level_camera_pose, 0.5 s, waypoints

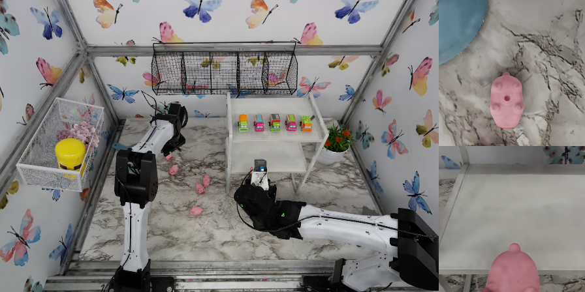R 117 660 411, 0 36 93, 100 -1 1, 24. L -204 784 628, -22 92 31, 73 -5 68, 49. Camera 872, 0 77 63, 100 -1 0
R529665353500536593600499501024 L449696407478592531573495568049

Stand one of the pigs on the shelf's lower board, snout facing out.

R529665353500536593600499501019 L446696408473591532570496571049
